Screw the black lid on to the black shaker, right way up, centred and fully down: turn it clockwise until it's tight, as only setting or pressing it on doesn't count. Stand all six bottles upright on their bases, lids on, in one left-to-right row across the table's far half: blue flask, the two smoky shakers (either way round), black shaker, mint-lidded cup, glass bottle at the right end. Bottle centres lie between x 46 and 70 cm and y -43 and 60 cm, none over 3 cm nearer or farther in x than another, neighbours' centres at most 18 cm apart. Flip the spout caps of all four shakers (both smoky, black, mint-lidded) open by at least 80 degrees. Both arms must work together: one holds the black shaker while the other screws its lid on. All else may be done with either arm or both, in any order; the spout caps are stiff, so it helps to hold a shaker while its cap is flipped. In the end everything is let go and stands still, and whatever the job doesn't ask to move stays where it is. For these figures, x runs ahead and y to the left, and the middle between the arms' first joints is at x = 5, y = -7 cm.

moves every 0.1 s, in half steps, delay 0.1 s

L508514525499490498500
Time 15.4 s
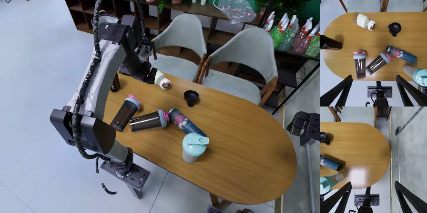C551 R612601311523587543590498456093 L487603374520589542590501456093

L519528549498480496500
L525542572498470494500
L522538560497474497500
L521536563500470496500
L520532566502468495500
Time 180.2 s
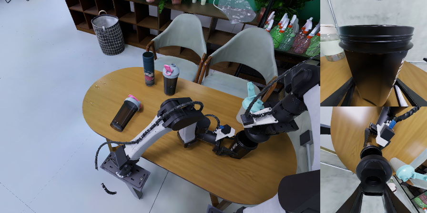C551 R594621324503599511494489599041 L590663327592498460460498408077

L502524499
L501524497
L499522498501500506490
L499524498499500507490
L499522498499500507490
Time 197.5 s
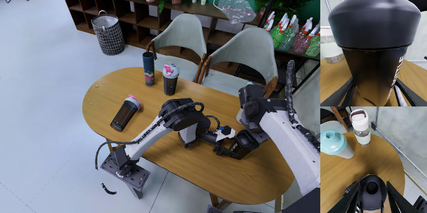C551 R602632329560578519537494407057 L590664326591497459459502409076

R513516516510496502500 L496518500496498506490
R508510514510498502500 L496518500496498506490
R508510509508498503500 L496518500496498506490
R507512506505500502500 L496518500496498506490
R507510501 L496518500496498506490
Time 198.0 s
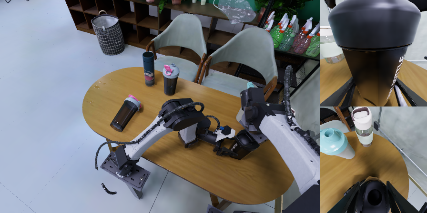C551 R603635331559577522540496408057 L590664326591497459459502409076

R505508502 L496518500496498506490
R504508500503500503495 L496518500496498506490
R504508500503500503495 L496518500496498506490
R504508498503500503495 L496518500496498506490
R504504498503500503495 L496518500496498506490
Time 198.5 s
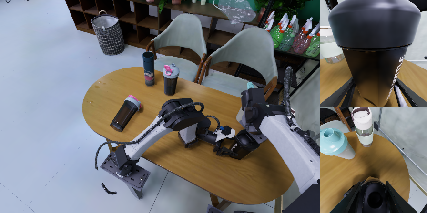C551 R604636331559577522540496408053 L590664326591497459459502409076

R501498502504500500495 L496518500496498506490
R501494502504500500495 L496518500496498506490
R500494500504500500495 L496518500496498506490
R500498500502500499495 L496518500496498506490
R499500498500500500495 L496518500496498506490
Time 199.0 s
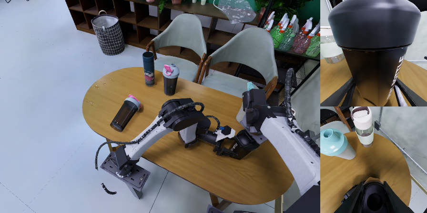C551 R604636331559577524540498408044 L590664326591497459459502409076

R500502500498500501495 L496518500496498506490
R500502500500500500495 L496518500496500506490
R499500503500500500495 L496518500496500506490
R499500503500500500495 L496518500496500506490
R499500503500500500495 L496518500496500506490
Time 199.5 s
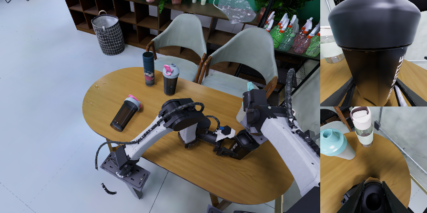C551 R604636331559577524540498408039 L590664326591497459459502409076

R496490500500500500508 L496518500496500506490
R493480499 L496518500496500506490
R485468496 L496518500496500506490
R478456490 L496518500497500508490
R468448487 L496520500495498509490
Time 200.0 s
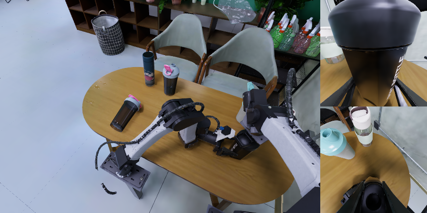C551 R604636330558578523539497408039 L590664326591497459459503409076

R460440487 L496520502491498510490
R449442487 L499522503490498511490
R441448484506498499500 L500522504488498514490
R439460480508500503500 L502522504487498514490
R441470480507500506500 L502522504487496514490
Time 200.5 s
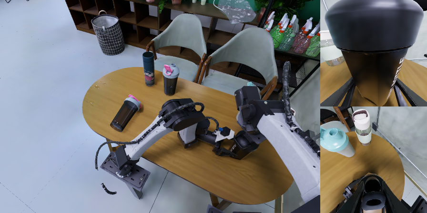C551 R598630328561576521539494408040 L589663326591496458458508409076

R445478483507500506500 L502522504487496514490
R457482486505498507500 L502522506485496515490
R462490488504498509500 L504522505485496515490
R465494489504498509500 L504522505485496515490
R462498488504498509500 L504522505485496515490
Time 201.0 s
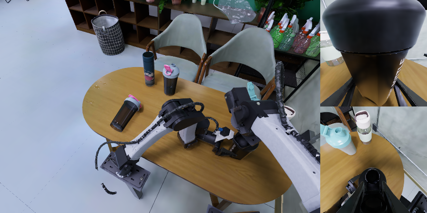C551 R592629326562575522538495408039 L589663326590496458458508410076

R462502488503498507500 L504522505485496515490
R462504488503496507500 L504522505485496515490
R465506489501496508500 L504522505485496515490
R469506489501496508500 L504522505485496515490
R475504491501498508500 L503522503485496515490
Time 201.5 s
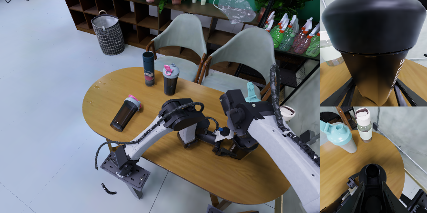C551 R589629325562575523538497408039 L589663326590496458458508410076

R477502492501498506500 L503522503485496515490
R478502494501498506500 L504522505485496515490
R480502493499496507500 L504522505485496515490
R480502493499496507500 L503522503485496515490
R482500495499496507500 L504522505485496515490
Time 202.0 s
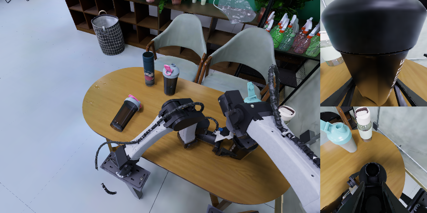C551 R588630325562575523538497407039 L589663326590496458458508410076

R487500495 L504522505485496515490
R491498495 L504522505485496515490
R494498496 L504522505485496515490
R497498497 L505524507485494515490
L505524507483494516490
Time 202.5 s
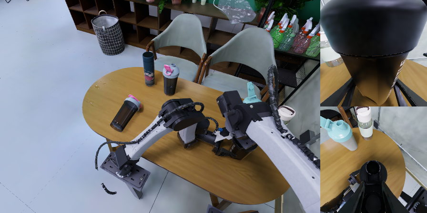C551 R587630324560576524539498408039 L589663325590496457457509410076

L505524507483494516490
L505524507483494516490
L505524507483494516490
L505524507482494519490
R503496501 L505524507482494519490
L505524507482494519490
L505524507482494519490
R502498499499500498522 L505524507482494519490
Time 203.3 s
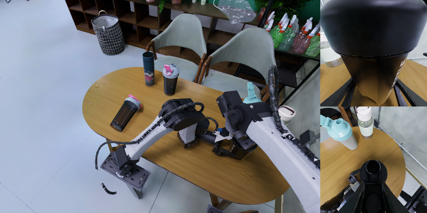C551 R586630324559577524539498408039 L589663325590496457457510410076

R499500498499500498522 L505524507482494519490
R506502499501502497513 L505522507485496515490
R515504500499504494500 L504522505487496514490
R506482498501506493500 L504522505487496514490
R498460494501506493500 L503522503488496514490
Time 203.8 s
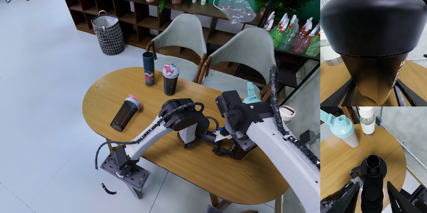C551 R584629323556579525541499409060 L589663326591496458458507409076

R485430491501506493500 L501492502488496514490
R480418485499508492500 L499462498488496514490
R495450483493510490500 L499444503482490523490
R511488484488512488500 L501426506479488527490
R529498481483502492500 L506414534482478519490
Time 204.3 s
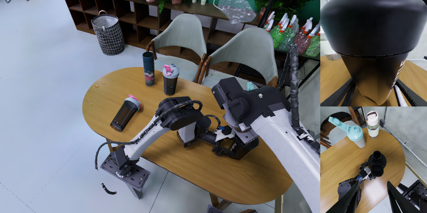C551 R577614323553579531544505410060 L589663326592505462462497408076

R530480485483490496500 L512406562487470510490
R528468490487484501500 L516402572494470501490
R541466484487482501500 L512400588500468489490
R554472479486480502500 L512396608506466478490
R564478477483478501500 L513392625511466471490
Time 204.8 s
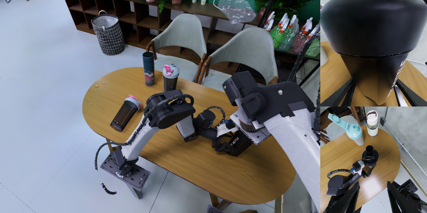C551 R580608319548582530550502414060 L588662332594520471474483405076

R547488488487482499500 L515392600513472468490
R530496498488486497500 L516392573513480468490
R536500498488486497500 L516390572515482465490
R554496494488486498500 L514386592519478463490
R551498498492490497500 L513386590519478463490
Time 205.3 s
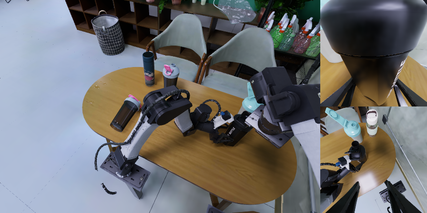C551 R586605314542586528559497420060 L587662344596522483486483402076

R552492495495486498500 L512384599520478461490
R540494502497488497500 L516384573522484460490
R554494499499486498500 L514384583524484459490
R560494498499484498500 L507382597524480459490
R552498504500488496500 L509382586524484459490
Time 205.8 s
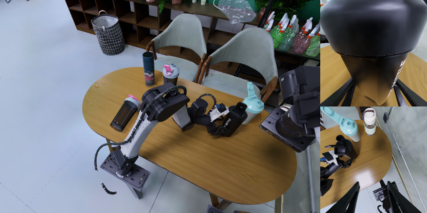C551 R593603310537589528565496424060 L586662356597522494497485401075

R553496506500484496500 L505380593526482458490
R543498514502486495500 L509380572526486458490
R561498506502484495500 L507382586526482458490
R569496503504480494500 L500384600526478460490
R560498507506484493500 L503384588526482460490
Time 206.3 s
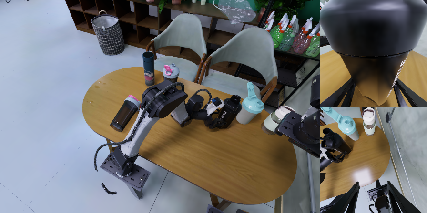C551 R600603307533590529571497430060 L584662368598519503505487401075

R558498508506482493500 L498386592525480463490
R571500502507474495500 L498396592525478463490
R594504490507472495500 L497406604528472464490
R585504496506474493500 L495408594526474465490
R554506514506476493500 L495430579525474467490
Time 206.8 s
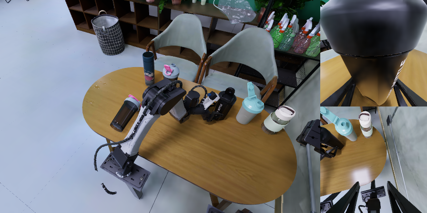C551 R611602301530589534577499436060 L582662380598515514515491402075

R533506527504480494500 L496446563522474471490
R530506524504490494500 L497450554521478473490
R532506519502498495500 L496462545514480477490
R535506515 L496470541511484480490
R537508515502504495500 L496478537508486483490
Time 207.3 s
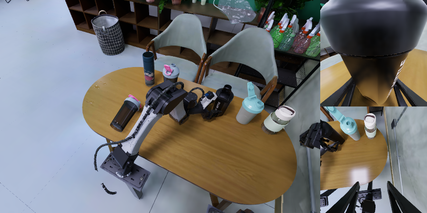C551 R612602302526589538584500445060 L582663385598507521521498402075

R532506513502504495500 L495480533504488485490
R523504508 L494486531502488488490
R512504503 L493490529500488489490
R506508499 L493496529499488492490
R501508497 L492502527497488493490
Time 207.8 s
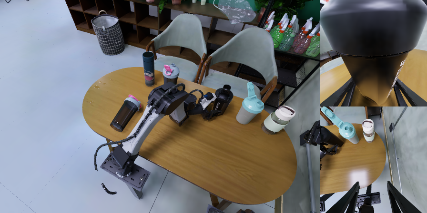C551 R616601304529587540583498445060 L582664386597502522522501403075

R500506496 L492508527496490495490
R500504496 L492508527496490495490
R500502496 L491508525495490498490
L491508525493490499490
L491510524493490499490
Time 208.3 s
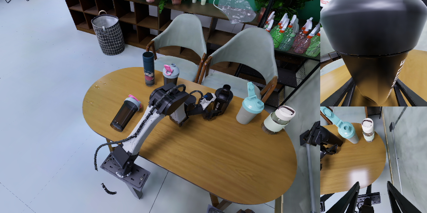C551 R617602304528587540583498444060 L583664387597499523523502403075

L491510524493490499490
L491510524493490499490
L491510524491490499490
L491510525491490499490
L491510525491490499490
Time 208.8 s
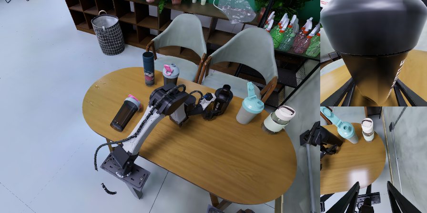C551 R617602304528587539583498444060 L583664387597498523523502403075

L491510524491490499490
L491510524491490499490
L491510524491490499490
L491510524492490501490
L491510524492490501490
L491510524491490499490
L494500516491490499490
L499492507492490501490
L499494507492490501514
L498494510492490501505
L494494511493492499500
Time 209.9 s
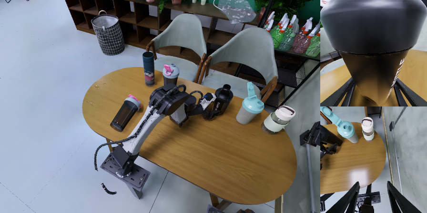C551 R616602304528588539583498444060 L582667387597503525525500403080

L504448514506496484495
L505444511504498483500
L504444509504498483500
L506444508504498483500
L505446507504498485513
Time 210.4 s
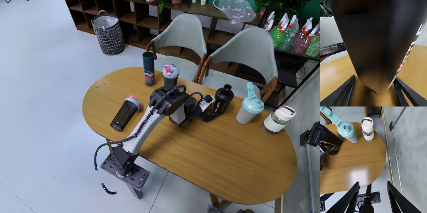C551 R616602304528588539583498444060 L582670387596507527527498404080

L505448507507500486513
L505450507508500488508
L504452505510500489500
L506454504510500489500
L506458504511500491500
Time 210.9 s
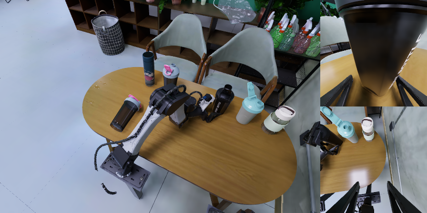C551 R616602304528588539583498444060 L582668388596505528528495404092

L479460496510500493500
L453466488507500495500
L427474477
L412482479503502501500
L422488481
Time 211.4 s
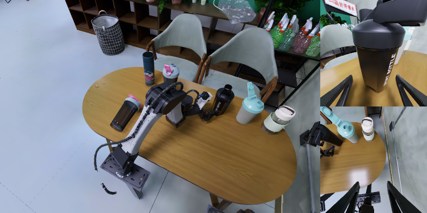C551 R616602304528588539583498444060 L575661386596501529529497404092

L433490481491506515500
L440492478481508526500
L430496478472506536500
L419510478467506545500
L407538477462504549500
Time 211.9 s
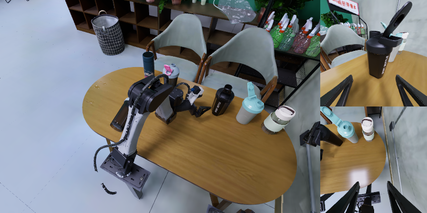C551 R616602304528588539583498444060 L562650385595508529530495405092

L403558472457502551500
L425570467462504543500
L423568463461504541500
L419562463462504538500
L420552467467502534500
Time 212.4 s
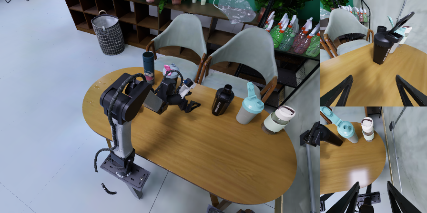C551 R616602304528588539583498444060 L547647385591530530535488407092

L415540465470500531500
L413540461468500531500
L414538463467500529500
L412532464469500529500
L412526464470500526500
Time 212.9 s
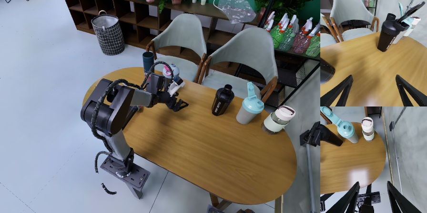C551 R616602304528588539583498444060 L531647384583547531543482412092

L408518463469498524500
L405512462471496523500
L409512461470496522500
L410512458469496520500
L435516461472500516500
